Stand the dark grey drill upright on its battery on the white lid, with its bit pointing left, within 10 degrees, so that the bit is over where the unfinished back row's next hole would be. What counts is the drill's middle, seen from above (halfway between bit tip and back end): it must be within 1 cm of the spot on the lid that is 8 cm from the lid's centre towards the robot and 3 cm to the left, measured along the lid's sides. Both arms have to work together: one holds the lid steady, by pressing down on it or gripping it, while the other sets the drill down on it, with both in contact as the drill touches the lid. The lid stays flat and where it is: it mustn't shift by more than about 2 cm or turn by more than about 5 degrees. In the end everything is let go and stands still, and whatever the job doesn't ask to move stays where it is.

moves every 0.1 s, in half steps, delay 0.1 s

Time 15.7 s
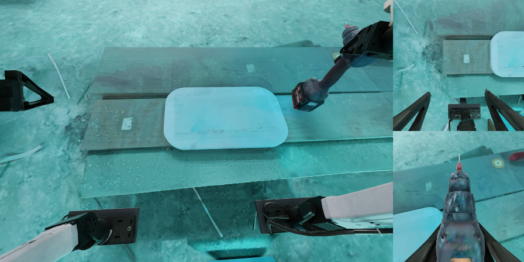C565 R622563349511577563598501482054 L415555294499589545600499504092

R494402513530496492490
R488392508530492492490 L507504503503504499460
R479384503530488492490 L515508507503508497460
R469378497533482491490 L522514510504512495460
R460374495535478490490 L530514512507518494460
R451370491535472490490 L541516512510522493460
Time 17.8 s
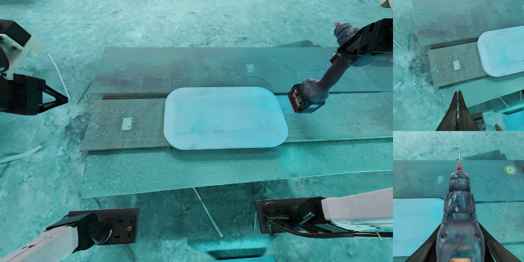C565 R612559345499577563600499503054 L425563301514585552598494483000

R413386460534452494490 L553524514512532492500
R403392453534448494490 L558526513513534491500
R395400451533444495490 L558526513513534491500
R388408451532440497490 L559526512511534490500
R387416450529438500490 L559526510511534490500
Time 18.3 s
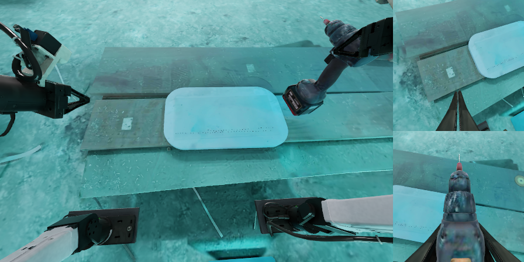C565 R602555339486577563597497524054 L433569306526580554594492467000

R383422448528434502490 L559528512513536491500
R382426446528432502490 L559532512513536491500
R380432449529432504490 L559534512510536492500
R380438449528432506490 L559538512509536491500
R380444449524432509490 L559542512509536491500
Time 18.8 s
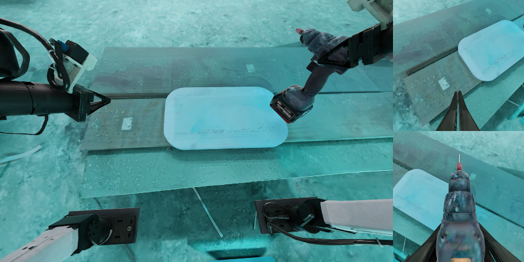C565 R586556332469579553584498554054 L442575310539573556586493449000

R380448449521432512490 L557544511509534491500
R384450451520434514490 L558542509509536491500
R386452456520436518490 L558542509507536490500
R389450460521438521490 L558544509509536491500
R389448458520438523490 L558544509509536489500
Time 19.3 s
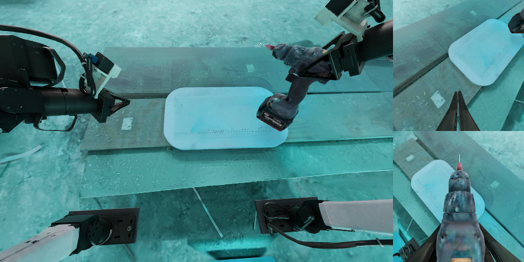C565 R570558324454581537562500578054 L451583315552568552575493434000

R392450457518440524490 L558546507509536489500
R393450460517442525490 L557546504509536489500
R396448463519444526490 L557546504509536491500
R398444464518446528490 L556546504507536490500
R401442461515448529490 L552542502509534491500
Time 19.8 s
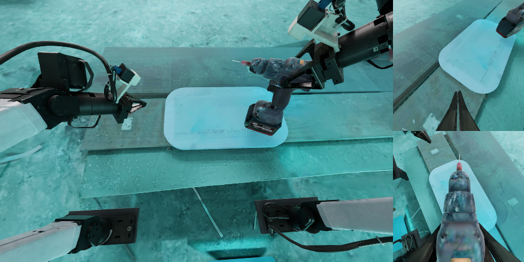C565 R556560317445581521536501593054 L460592320564561546561496421000

R406444461513452530490 L548538500509530491500
R424444469513462530490 L536524493506524492500
R429444472512466532490 L530520492503520493500
R434444472512470532490 L528518493503518493500
R432446471510470531490 L527518495503518495500
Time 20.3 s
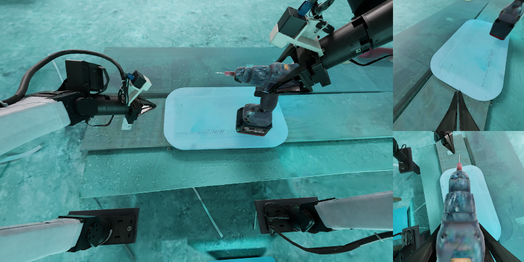C565 R547560313442581509517501599054 L466598322572557540550498413000

R438446472507474532490 L523516493503514495500
R442446473505476531490 L520508494504512495500
R444444474505478531490 L519504493504512495500
R444444474507478532490 L518510490500512496500
R444444474507478532490 L517510492500512496500
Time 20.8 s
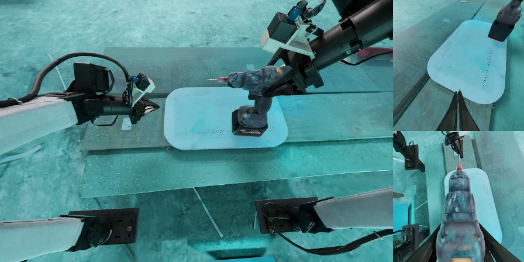C565 R542560311441581504508501600054 L468600323574556537546498411000

R445444472505478531490 L518508495502510496500
R446444473505478533490 L517504497504510495500
R450444475503482532490 L515500496504510495500
R455444479505486533490 L512502492502508496500
R458442481505488533490 L512500492502508496500
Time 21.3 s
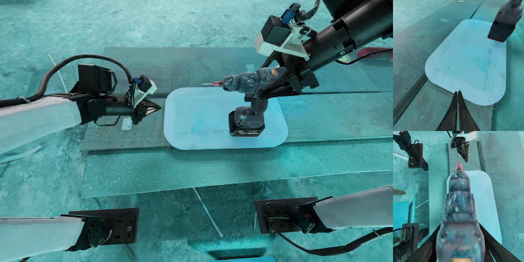C565 R540561310441581501502501600054 L469602323575556536544499410000

R459442479505488533490 L511500494500508496500
R459442479505488533490 L512500492500508496500
R459442479505488533490 L511500494502506496500
R459442479505488533490 L510498493502506496500
R459442479505488533490 L510498493502506496500
R461444480503488532490 L510500493502506496500
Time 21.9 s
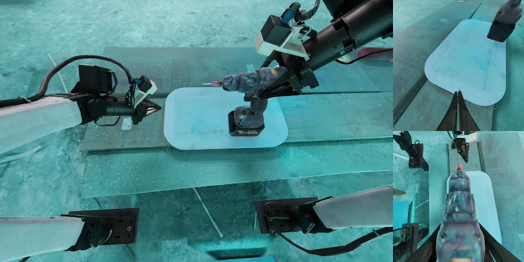C565 R539560310441580501501500600054 L469602323575555536544499410000

R465452481502490529490 L510498493502506496500
R469462481499492526490 L510498492500506496500
R475470482497494521490 L510500492499506497500
R479472484497496521490 L510500492499506497500
R478472485497496521490 L510500493500506496500
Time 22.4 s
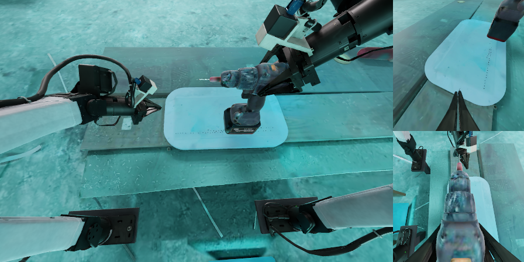C565 R537557309437578501499498600054 L469602323575555536544499410000

R479472484497496521490 L510498493502506496500
R479472484497496521490 L510498493502506496500
R479472484497496521490 L510500493500506496500
R479472484497496521490 L510500493499506497500
R479472484497496521490 L510498493502506496500
R479472484498496519490 L510498493502506496500
R483474485499496517490 L510498493502506496500
R486478487498496514490 L510500493502506496500
R487480490499496513490 L510498493502506496500
R489480491499498511490 L510500493499506497500
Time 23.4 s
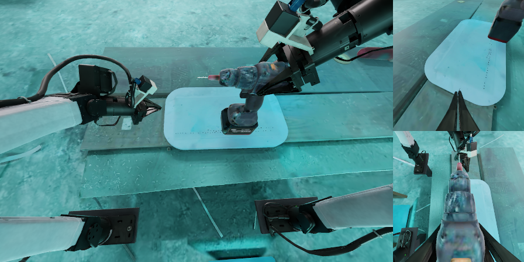C565 R536556309434575500498499600054 L469602323575555536544499410000

R489480491499498511490 L510500493499506497500
R489486491499498511490 L530516501498508504500
R488492492498496510490 L549532509496512509500
R490498493498496508490 L562550518495512515500
R490504493497498507490 L562550528496510518500
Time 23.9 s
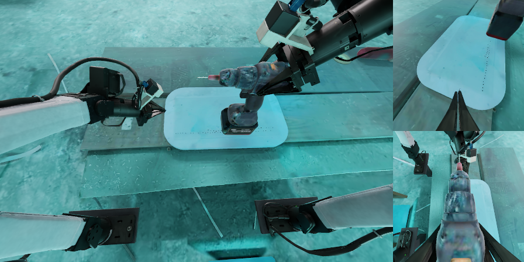C565 R536556309434575500498499600054 L474606322575558531540497408000

R490504493497498507490 L541532526500506513500
R491508491495498506490 L535534525501504512500
R492510490496496505490 L535540525499504511500
R491508491496496505490 L532532521500504509500
R493508492496498505490 L525532518502504505500
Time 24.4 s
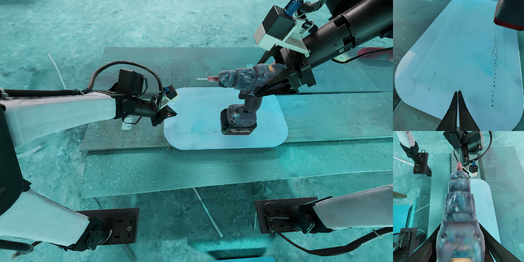C565 R536558309435576499498499600054 L482617325570567524536497407000

R494512495 L518526519505502503500
R493512492 L514520517
R493510490497498503490 L508522506498500504500
R495508491 L501528498495498506500
R493506490 L497536497492498507500
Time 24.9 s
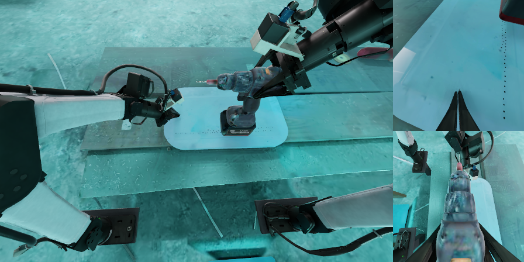C565 R536560310435576499498500600054 L484621327569567525535499406000

R495506491 L498536495492498507500
R494504489 L496540494491498509500
R494502489497498503490 L493546490489498510500
R496502489 L492550490488496512500
R495502491 L491556487488496512500
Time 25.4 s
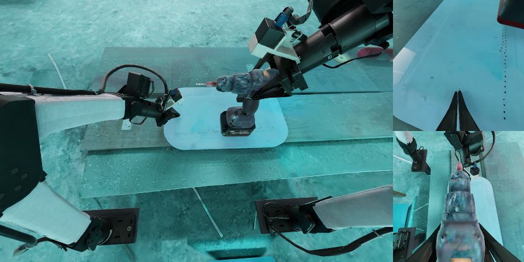C565 R536562310436577498497500600054 L484621327569567525535499406000

R495504491 L488560483487496514500
R495504491 L488560483487496514500
R496502489 L488560483487496514500
R494500489 L488560483487496514500
R494500489 L488560483487496514500
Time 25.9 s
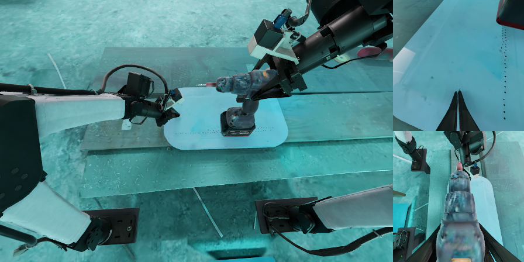C565 R536563310436577498497500600054 L484621327569567525535499406000

R496500489 L488560483487496514500
R496498489 L488560483487496514500
R494498489 L488560483487496514500
R494498489 L488560483487496514500
R494498489 L487560485487496514500
R494506493 L488560483487496514500
R494514495 L488560483487496514500
R494516495 L488560483487496514500
R494508493 L488560483487496514500
R494504493 L488560483487496514500
R494504495 L488560483487496514500
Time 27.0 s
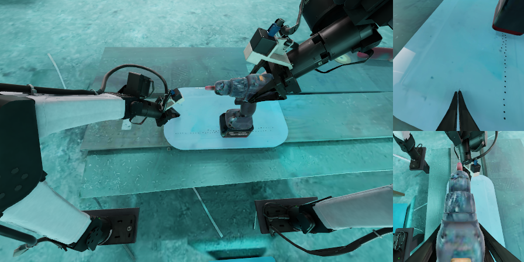C565 R535566311436577498497501600054 L484621327569567525535499406000

R494508495 L488560483487496514500
R494508495 L488560483487496514500
R495504491 L487560485487496514500
R495498491 L488560483487496514500
R495494491 L488560483487496514500
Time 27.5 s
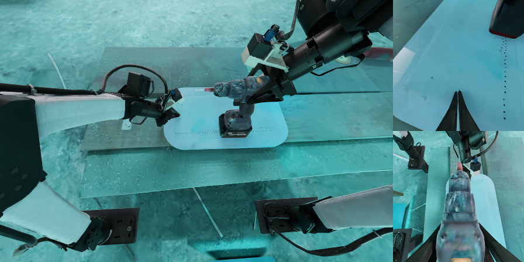C565 R535568312436577498497501600054 L484621327569567525535499406000

R495494491 L487560485487496514500
R495494491 L488560483487496514500
R495494491 L488560483487496514500
R495494491 L488560483487496514500
R495494491 L488560483487496514500
R494494493 L488560483487496514500
R495494496 L488560483487496514500
R497494497 L487560485487496514500
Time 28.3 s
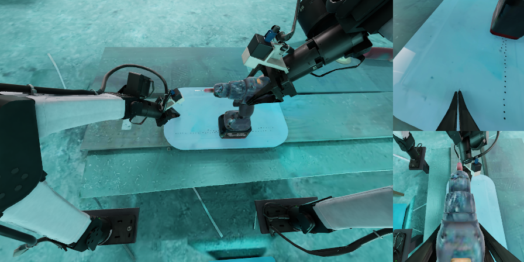C565 R535568311436577497497501600054 L484621327569567525535499406000

R497494497 L488560483487496514500
R497494497 L488560483487496514500
R497494497 L488560483487496514500
R497494497 L488560483487496514500
R497494497 L488560483487496514500
R497496497 L488560483487496514500
L488560483487496514500
L488560483487496514500
L488560483487496514500
L488560483487496514500
R500504500498500499490 L488560483487496514500
R499510502 L488560483487496514500
R504520502496500494490 L488560483487496514500
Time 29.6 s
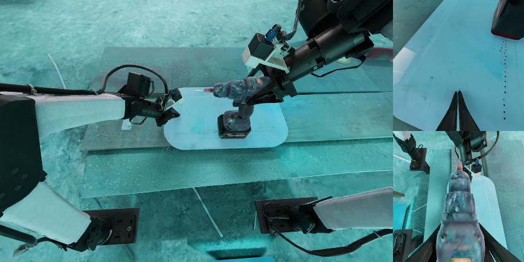C565 R535568311435576497497501600054 L484621327569567525535499406000

R507528503495500491490 L488560483487496514500
R509530504494502489490 L488560483487496514500
R511530505494502489490 L488560483487496514500
R513534506493502486490 L487560485487496514500
R515540507494502484490 L488560483487496514500
R517546506492502483490 L488560483487496514500
R519552507491502481490 L488560483487496514500
R519554507490502480490 L488560483487496514500
R521552507490504480490 L488560483487496514500
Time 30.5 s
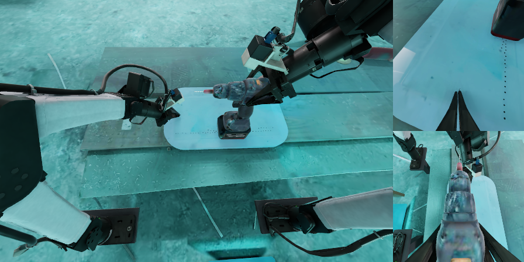C565 R535569310435576497496501600054 L484621327569567525535499406000

R521552507490504480490 L488560483487496514500
R521552507490504480490 L488560483487496514500
R521552507490502480490 L488560483487496514500
R519552507490502480490 L488560483487496514500
R518552508491502481490 L488560483487496514500
R519552507491504481490 L488560483487496514500
R519552507490504480490 L488560483487496514500
R520552509490504480490 L488560483487496514500
R520552509490502480490 L488560483487496514500
R520552509490502480490 L488560483487496514500
R520552509490502480539 L488560483487496514500
R520552509490504480539 L488560483487496514500
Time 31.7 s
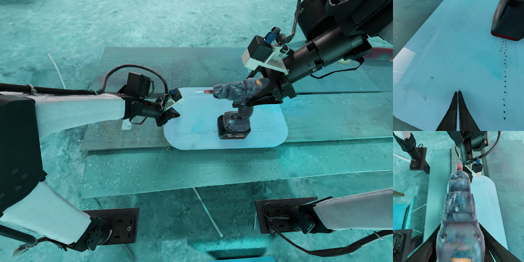C565 R535569310435576497496501600058 L484621327569567525535499406000

R520552509490504478530 L487560485487496514500
R524556511491504476500 L488560483487496514500
R525556512491504476500 L488560483487496514500
R525556512491504476500 L488560483487496514500
R525558512492504474500 L488560483487496514500
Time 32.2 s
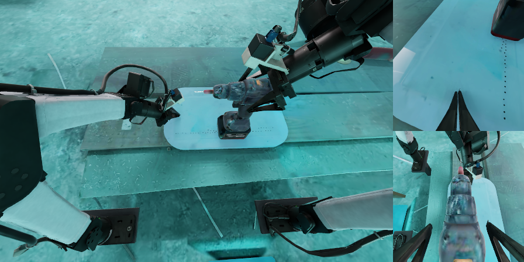C565 R534568310433574496496501600091 L484621327569567525535499406000

R535540514503504479500 L486530487490496508500
R543524516515504483500 L485498489494496504500
R552510515524504487500 L484468492498498499500
R557510515526506488500 L486438496505498494500
R575496519520508485500 L469414497511496485500
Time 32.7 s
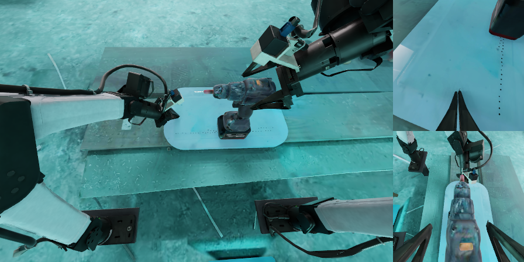C565 R535561309430571505494487599091 L484620325569569523535496407000

R586484520512508484500 L449394492515494478500
R577490524507506481500 L449414481511496476500
R562502528507504481500 L466442478509500480500
R548524529500504480500 L484468477505504485500
R546536530495508478500 L489474482504504486500
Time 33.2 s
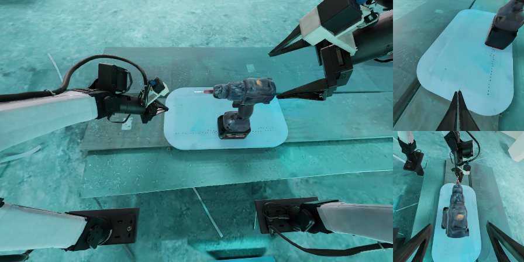C565 R543548308427566515495472596091 L474607325573561531541498409000

R543542531490508478500 L489470486508504488500
R543546531489510477500 L491468487507504490500
R543550535489510477500 L492468488509504491500
R543552535486510478500 L492472488507504490500
R543554535486510478500 L491474487506502492500
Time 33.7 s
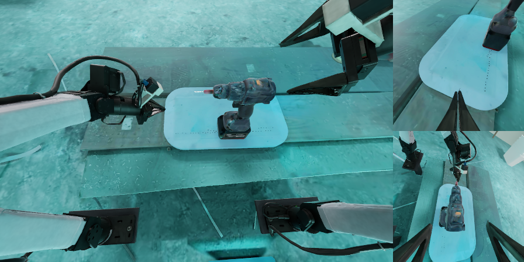C565 R545543307426565518494467594091 L472605323575558532542497409000

R541558536486512478500 L493478490506504492500
R538564537484512477500 L498478490507504494500
R536566536482512476500 L502480492507504494500
R536566536482512476500 L502482492507504494500
R536564536482512476500 L501482494506504496500
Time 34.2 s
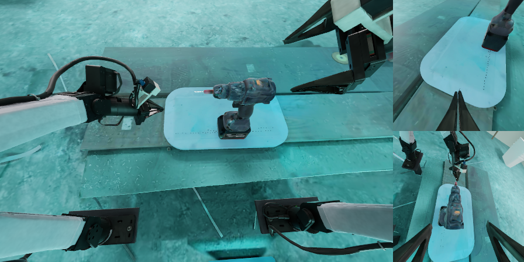C565 R546542307426564519494465594091 L471604323576557533542497409000

R536566536481512478500 L502482492504504495500
R536568536481512478500 L501482494506504496500
R536568536481512478500 L501482494506504496500
R534568536480512477500 L501482494504504495500
R534568536480512476500 L501482494504504495500
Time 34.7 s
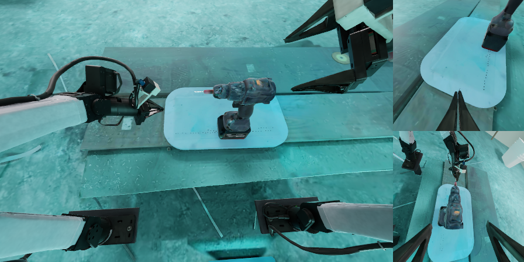C565 R546541307426564519494465594091 L471604323576556533542497409000

R536570536480512476500 L501482494504504495500
R536568536482512476500 L501482494506504496500
R536570536482512476500 L501482494506504496500
R534570536482512476500 L501484494504502495500
R536570536482512476500 L501488494
R536570536480512476500 L501490494
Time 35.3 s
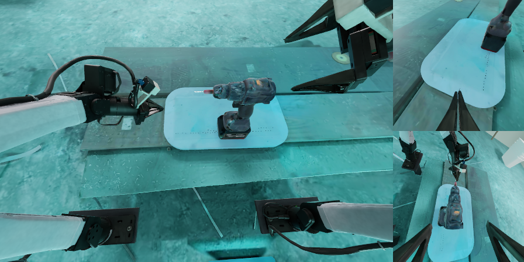C565 R546541307426564519494465594091 L471603323576556533541497409000

R534570536482512476500 L500490496
R534570536482512476500 L500490496
R534570536480512476500 L500490496
R536570536482512476500 L500490496
R536570536482512476500 L500490496
R534570536482512476500 L500488496
R534570536482512476500 L499490497
R534570536482512476500 L501494498
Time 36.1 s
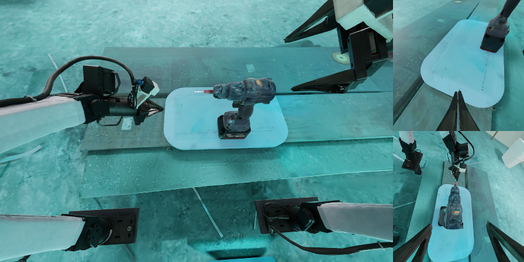C565 R546541307426564519494465594091 L471602322577555533541498409000

R536570536482512476500
R536570536482512476500
R534566531482512476500
R533562528484510477500
R534560527484510477500
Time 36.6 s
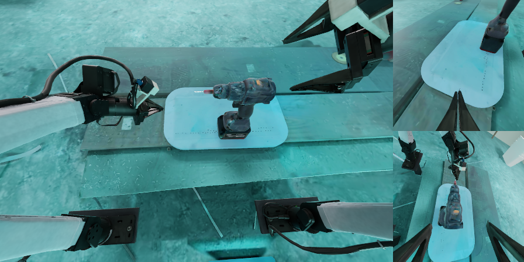C565 R546542308426564518494466594091 L471602322577554533541498409000

R534560527484510477500
R532558526486510478500
R532556526486510478500
R532556526486510478500
R532556526486510478500
R532556526486510478500
R532556526486510478500
R529550522490510480500
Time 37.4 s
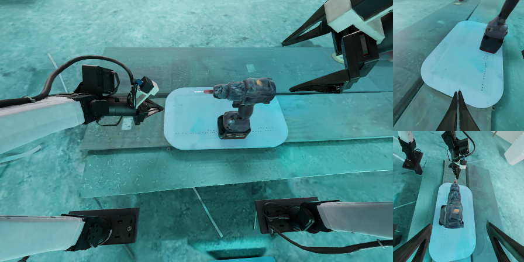C565 R547544309427566517495469595091 L471602322577554533541498409000

R523536513493508481500
R517524506496506485500
R514518504497504488500
R512518503498504490500
R511516505498504490500
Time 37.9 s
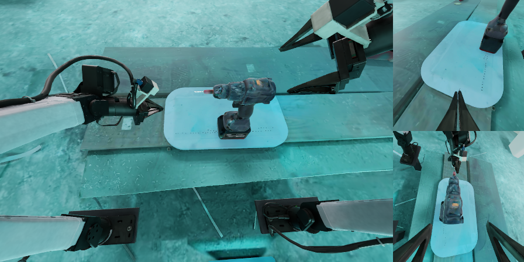C565 R549548311430570517495472596091 L471602322577554533541498409000

R510516502498504490500
R510514502498504490500
R510514502497504492500
R510514502497502492500
R510514502497502492500
